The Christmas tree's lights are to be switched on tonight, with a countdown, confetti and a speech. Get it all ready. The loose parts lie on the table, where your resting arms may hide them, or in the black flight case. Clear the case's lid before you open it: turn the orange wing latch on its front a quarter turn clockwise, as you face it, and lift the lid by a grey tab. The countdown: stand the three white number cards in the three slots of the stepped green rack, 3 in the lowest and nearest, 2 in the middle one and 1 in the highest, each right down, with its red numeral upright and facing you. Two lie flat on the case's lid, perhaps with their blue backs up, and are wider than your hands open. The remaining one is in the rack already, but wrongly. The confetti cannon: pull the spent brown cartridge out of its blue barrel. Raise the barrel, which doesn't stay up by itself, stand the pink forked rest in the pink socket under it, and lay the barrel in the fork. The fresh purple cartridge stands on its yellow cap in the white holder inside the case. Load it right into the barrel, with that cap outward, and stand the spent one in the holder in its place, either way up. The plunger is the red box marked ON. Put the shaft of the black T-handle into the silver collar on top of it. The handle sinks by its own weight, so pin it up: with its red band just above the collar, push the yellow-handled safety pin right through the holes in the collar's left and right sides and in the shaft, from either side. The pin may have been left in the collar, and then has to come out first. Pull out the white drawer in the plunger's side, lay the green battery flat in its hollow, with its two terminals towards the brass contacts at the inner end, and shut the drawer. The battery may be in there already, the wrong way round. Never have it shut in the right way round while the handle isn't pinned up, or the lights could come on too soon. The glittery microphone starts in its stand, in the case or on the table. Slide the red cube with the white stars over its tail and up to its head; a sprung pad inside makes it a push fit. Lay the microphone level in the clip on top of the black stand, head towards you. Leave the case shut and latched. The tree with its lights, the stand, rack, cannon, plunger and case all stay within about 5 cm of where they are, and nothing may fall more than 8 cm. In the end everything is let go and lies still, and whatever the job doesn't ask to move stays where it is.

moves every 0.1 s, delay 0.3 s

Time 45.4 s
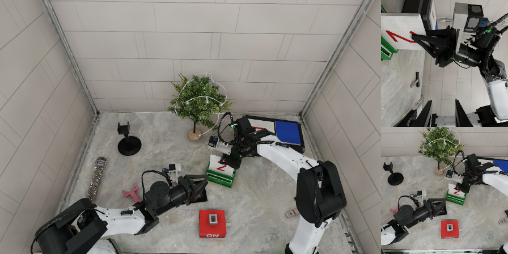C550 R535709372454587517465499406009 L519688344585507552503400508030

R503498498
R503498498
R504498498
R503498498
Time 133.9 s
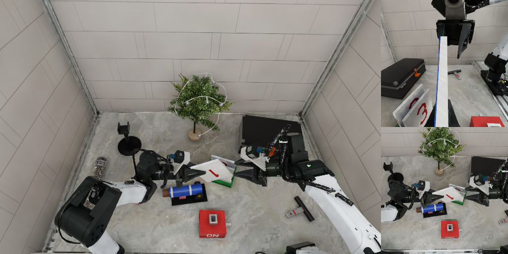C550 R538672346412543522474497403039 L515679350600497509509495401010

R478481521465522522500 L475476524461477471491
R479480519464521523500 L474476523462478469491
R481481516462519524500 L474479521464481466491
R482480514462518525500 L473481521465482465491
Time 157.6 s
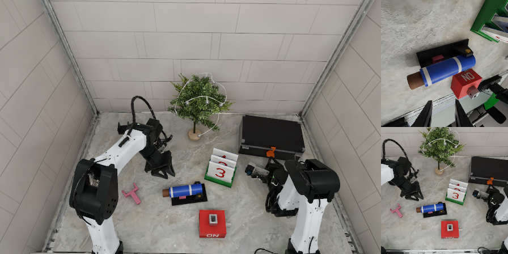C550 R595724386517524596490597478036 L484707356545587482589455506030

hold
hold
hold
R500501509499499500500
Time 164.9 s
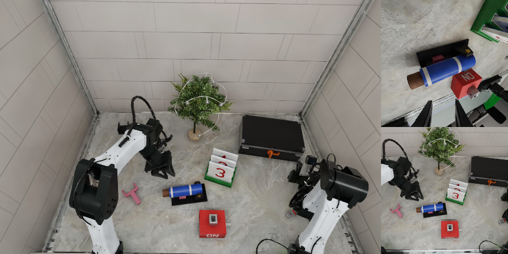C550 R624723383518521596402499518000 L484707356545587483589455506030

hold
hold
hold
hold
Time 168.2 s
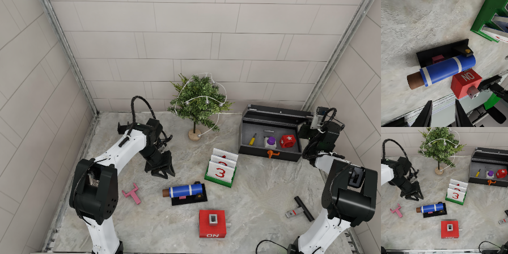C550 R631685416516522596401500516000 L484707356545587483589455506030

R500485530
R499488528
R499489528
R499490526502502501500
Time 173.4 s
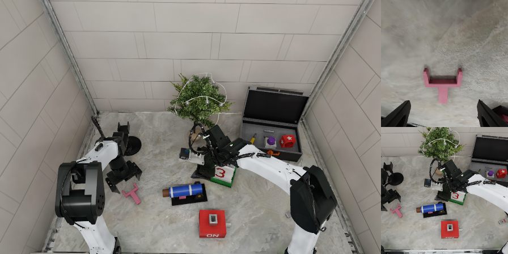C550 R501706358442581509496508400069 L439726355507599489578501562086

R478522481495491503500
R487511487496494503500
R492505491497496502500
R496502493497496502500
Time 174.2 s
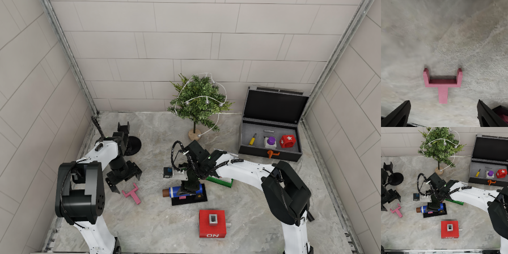C550 R489717350440580497510503401069 L439726355507599489578501562086

R500504493497497500500
R501503495
R501501496
R501500498
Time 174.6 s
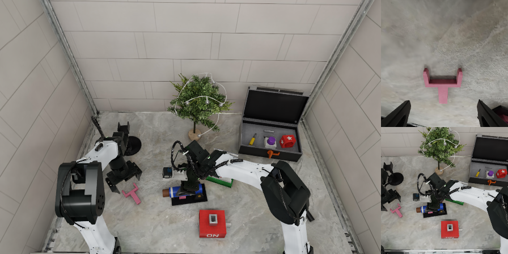C550 R489718349439579493512500401069 L439726355507599489578501562086

hold
hold
hold
hold
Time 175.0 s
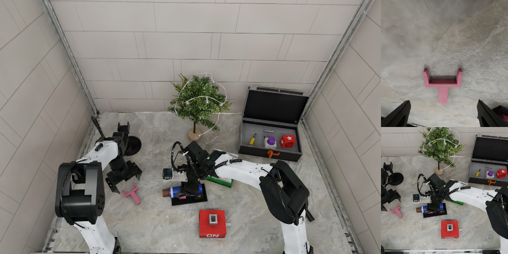C550 R489718348439579491513499401069 L439726355507599489578501562086

hold
L501509502501500499500
L502518503503500499500
L503525502
L503526501501500499500
L503520504
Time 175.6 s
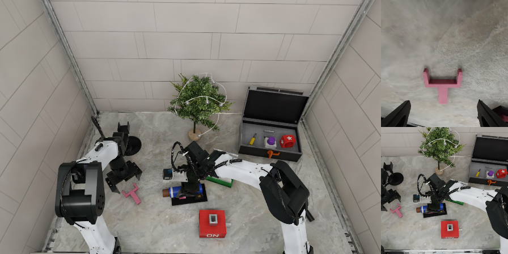C550 R489718348440579491513499401069 L439727354507599489578501562086

L503514505
L502511503
L502510501501500500500
L502508501
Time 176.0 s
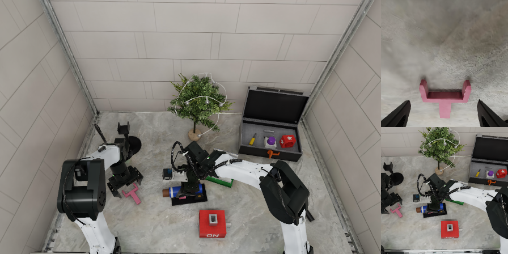C550 R489718348440579491513499401069 L439734353508599488578501562086

L502505502
L502503502
L502502501
L502502501
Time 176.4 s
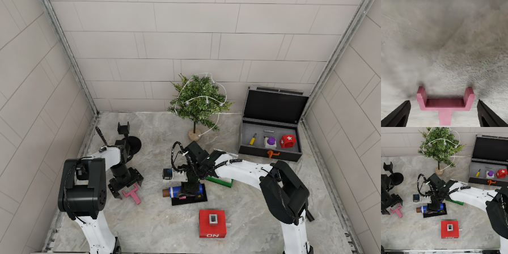C550 R489718348440579491513499401069 L439736353508599488578501562086

L502502501
L502502501
L501501501
L501501500
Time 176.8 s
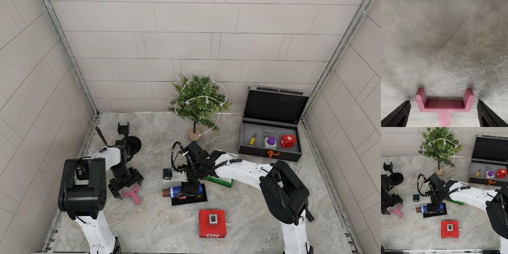C550 R489718348440579491513499401069 L439736353508599489578501562086

hold
hold
L500500500500500500460
L500500500500500500460
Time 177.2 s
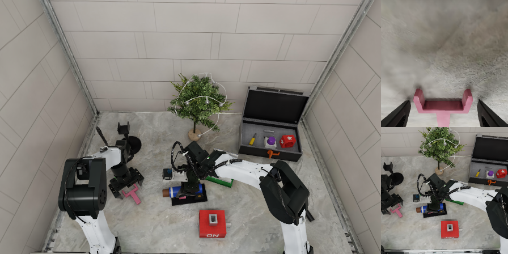C550 R489718348440579491513499401069 L439737353508599489578501562086

L500500500500500500476
L500500500500500500484
L500500500500500500485
L500500500500500500484
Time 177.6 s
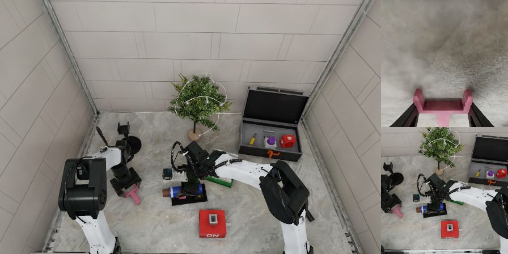C550 R489718348440579491513499401070 L440737353508599489578501562062

R494508499
R487517498
R483522497
R482524497
R485518499
R487512502
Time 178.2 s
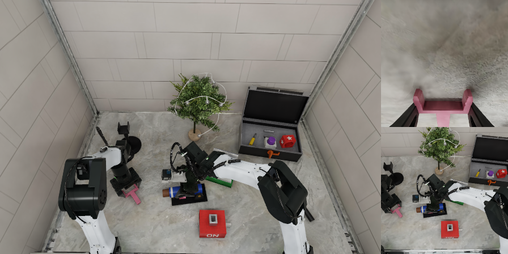C550 R487722348440579491514499401070 L440737353508599489578501562062

R490505503502502502500
R493503502
R496502501
R498502500
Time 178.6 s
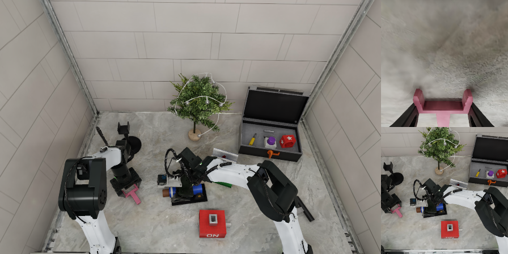C550 R483727347440580491514499401070 L440737353508599489578501562062

R499503500
R500503499
R500503499
R500504498
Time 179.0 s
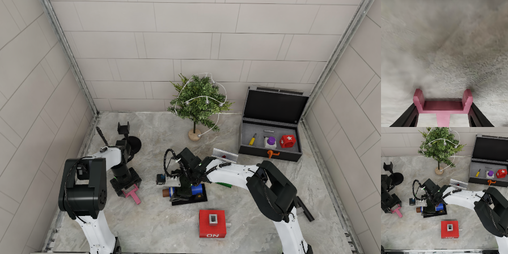C550 R482726348439579492513500401070 L440737353508599489578501562062

R501504498
R502504498
R503504499
R503504498
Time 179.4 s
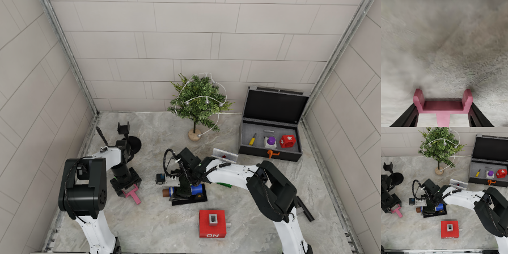C550 R481726348439579493513501401070 L440737353508599489578501562062

R502504499
R502503499
hold
hold
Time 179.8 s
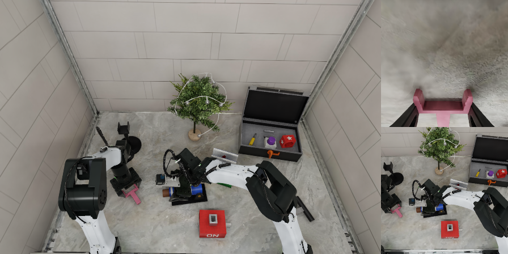C550 R482727347439579492513500401070 L440737353508599489578501562062

hold
hold
hold
hold
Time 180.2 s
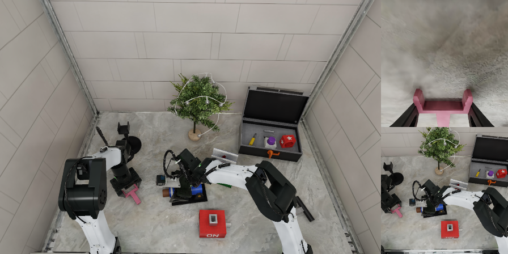C550 R482727347439579492513500401070 L440737353508599489578501562062

R500499501500500500495
R500499501500500500495
R500499501500500500495
R500499501500500500495
R500499501500500500495
R500499501500500500495
R500499500500500500495
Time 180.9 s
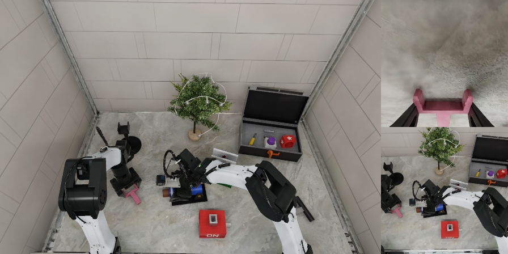C550 R482727347439579492513500401062 L440737353508599489578501562062

R500499500500500500495
R500499500500500500495
R500499500500500500495
R500499500500500500495
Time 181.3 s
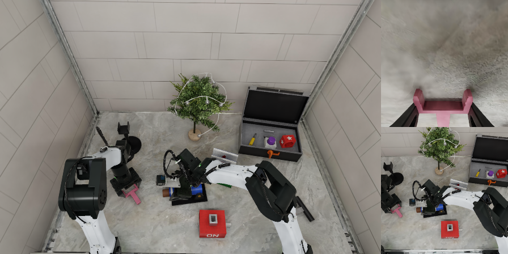C550 R482727347439579492513500401055 L440737353508599489578501562062

R500499500500500500495
R500499500500500500495
R499499500500500500495
R499499501500500500495
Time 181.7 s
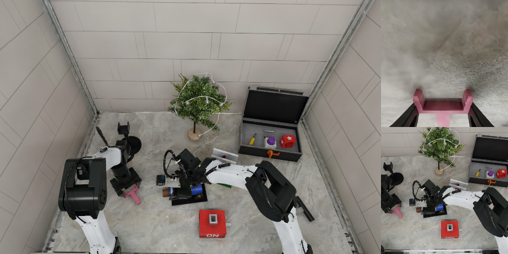C550 R482727347440579492513500401048 L440737353508599489578501562062

R499499500500500500495
R499499500499500500495
R500499500499500500495
R499499500499500500495
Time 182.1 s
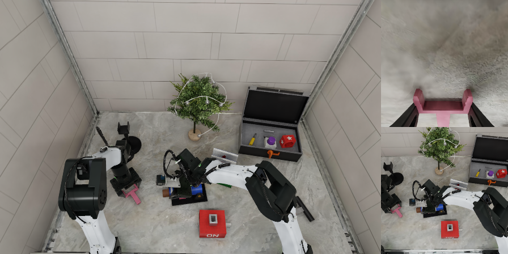C550 R482727347440579493513500401043 L440737353508599489578501562062

R500488500499500504508
R500478500499500508500
R502469499498499512500
R504461498498499515500
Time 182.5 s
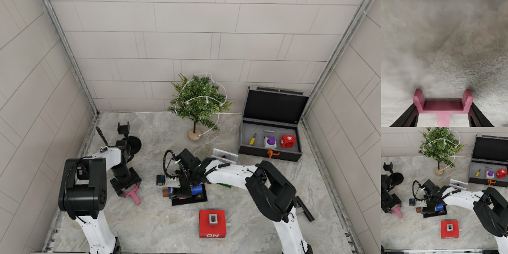C550 R482727347440580492513500401043 L440737353508599489578501562062

R508454499498499516500
R510450500498499516500
R513451501499499517500
R515453501499499517500
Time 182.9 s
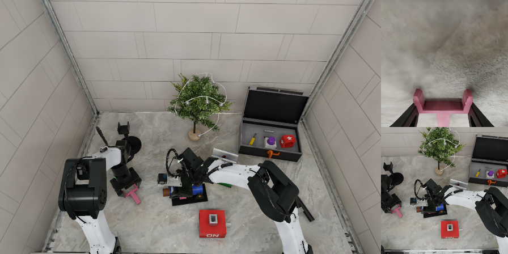C550 R483723347434575490513499401043 L440737353508599489578501562062

R518457502500499516500 L500500499
R519458502500499516500 L500500498
R521461502501499516500 L500494496498500500490
R523463502501498516500 L500489493
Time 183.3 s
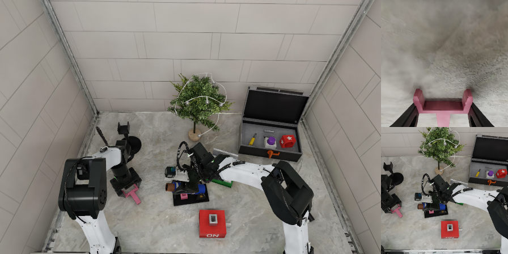C550 R488714347426566488513498401043 L440737353508599489578501562062

R525466503501498515500 L502479496499501498490
R526469503502499515500 L504468499500503497490
R524475503502500513500 L514459504509509489490
R522479503503500510500 L522453509518514481490
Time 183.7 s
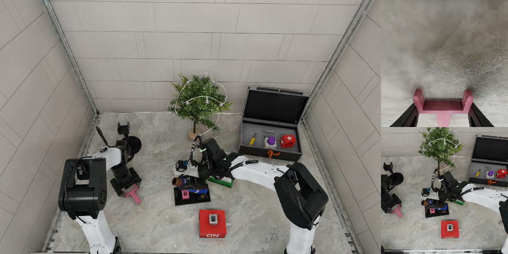C550 R494707348419557487513497401043 L440736352508599487578502562062

R513481502503500508500 L531455507525521475490
R507483500504499506500 L536462504527526473490
R504484499504499505500 L537469504530528474490
R503484499504500505500 L538471509534530475490
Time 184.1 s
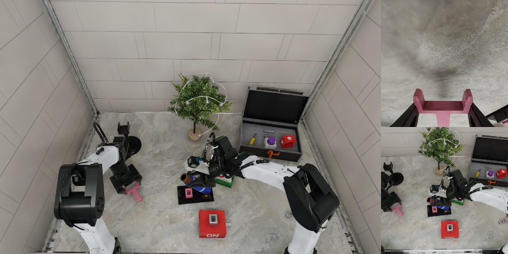C550 R501704350415550487512496401043 L445726353520598497583485554062

R503484499504500505500 L537469513538530476490
R503484499504500505500 L537466516540530477490
R502485499504499505500 L536465518543530479490
R499487499503499504500 L535463518545530481490
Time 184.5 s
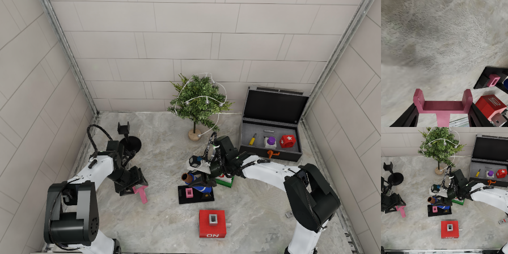C550 R501704350414550488512496401043 L455721351545589509585454526062

R497489499503498504500 L533463517547530482490
R496490499502498504500 L532461517549530483490
R496490500502498504500 L530462516550529484490
R496491500502498503500 L529462514551529485490
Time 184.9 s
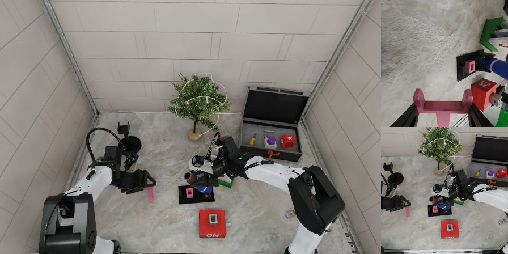C550 R503703350414550489511497401043 L465716352565573521576436488062

R496492500502499503500 L528463512553528486490
R497493501502499503500 L526464510554528486490
R498494502502499502500 L523469506552526487490
R499496502 L520473504550524488490
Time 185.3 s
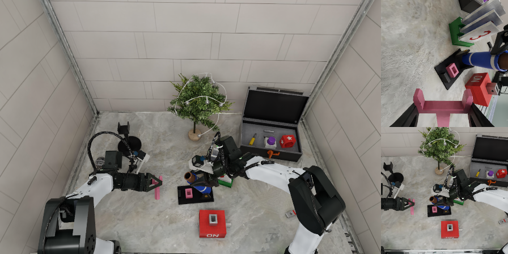C550 R502702349413549489512498401043 L473712354581553526558437448062

R499498501 L517479501546521490490
R499498501 L515481499543519491490
R499498501 L514483498541517492490
R499498502 L513485497539516493490
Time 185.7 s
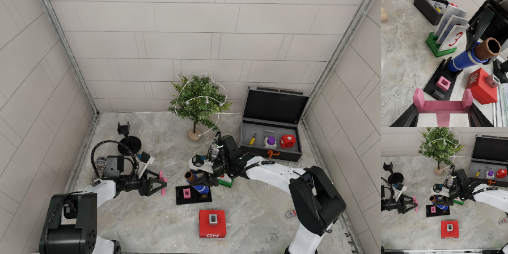C550 R502701349413547489512499401043 L479709354591533525538456419062

R499499502 L513487496534514494490
R499499502 L512489496531513495490
R499499502 L512490497527511496490
R499499502 L511492498524509497490
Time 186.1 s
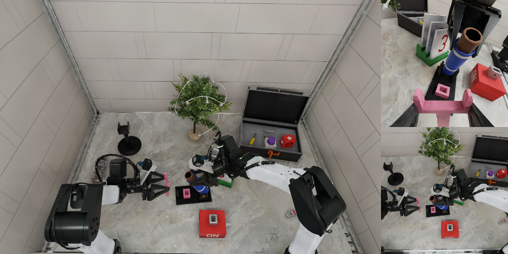C550 R502701349413547489512499401043 L483711352596522520525475406062

L511492499520507498490
L511493500517506498490
L511493501514505498490
L509493502511504499490
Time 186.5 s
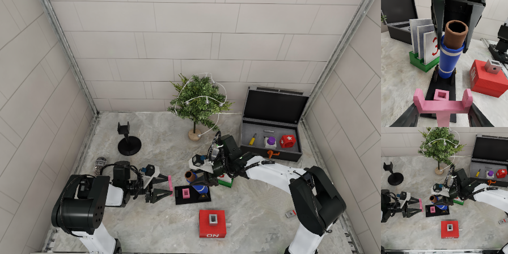C550 R502701350412547489513500401043 L486712350597517515517488402062

L507492503509502499490
L505491504508501499490
L504492505507500499490
L504493505506500499490
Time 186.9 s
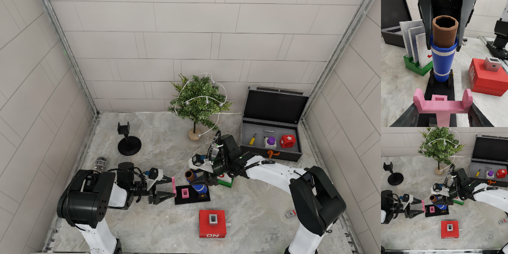C550 R502700350412547489513500401043 L489713349598516512513493401062

L504494505506500499490
L505495504506501499490
L503494504506500499490
L502493504506500499490
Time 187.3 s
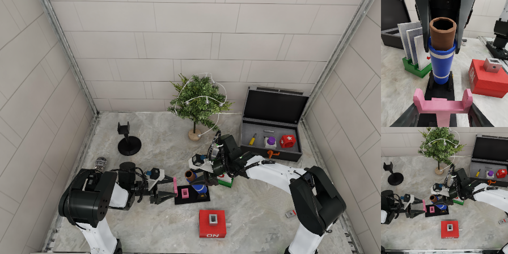C550 R502700350412547489513500401043 L490713349598515512513494401062

L501492504507500499490
L501492504507500499490
L501493504506500500490
L500493504506500500490
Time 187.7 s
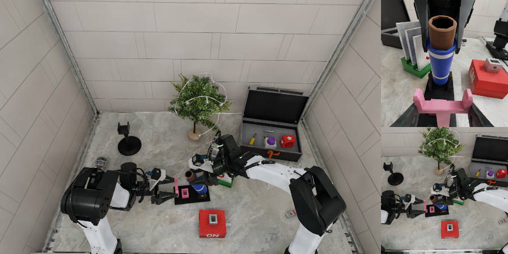C550 R502700350412547489513500401043 L491713349598515512513494401062

L500494503505500500490
L500494503505500500490
L500494503505500500490
L500495503504500500490
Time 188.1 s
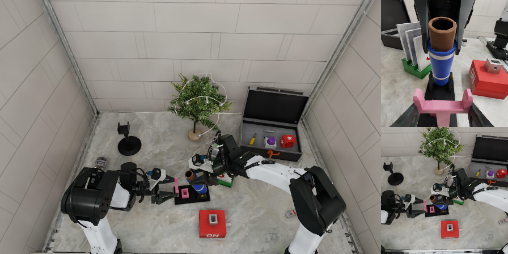C550 R502700350412547489513500401043 L491713349598515512513494401062

L500495503504500500490
L500496502
L500497502
L500498502
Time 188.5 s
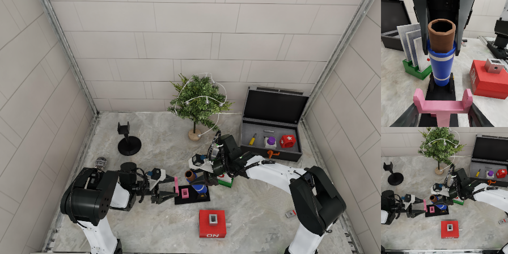C550 R502700350412547489513500401043 L491712350598514512513497401062

hold
hold
hold
hold
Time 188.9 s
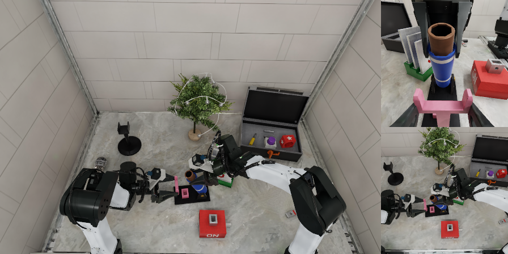C550 R502700350412547489513500401043 L491711350598514512513499401062

L503500501
L505500502500500499490
L508500503
L508502503
L509505503
L509506503
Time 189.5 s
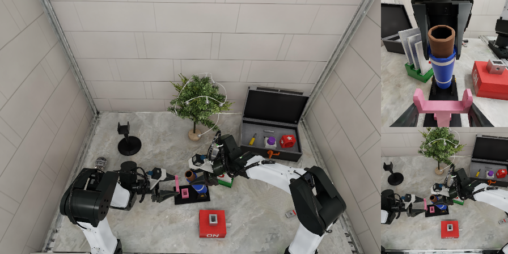C550 R502700350412547489513500401043 L492710351598513512512502401062

L509506504497500500490
L509506504
L510507504497500499490
L511508502497500499490
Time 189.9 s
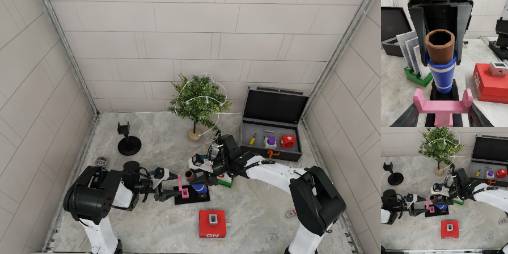C550 R502700350412547489513500401043 L495710351598513512511503401062

L509508502497501500490
L507506502
L503508502
L502512500495500500490
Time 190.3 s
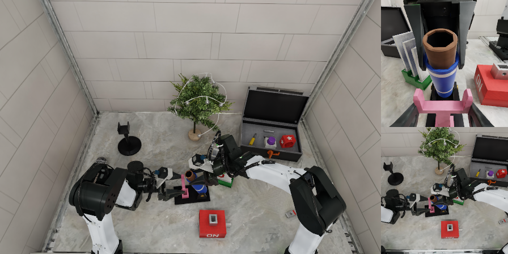C550 R502700350412547489513500401043 L499711351599512510510503401062

L501513499495500500490
L501510499496500500490
L501506499497500500490
L500505499497500500490
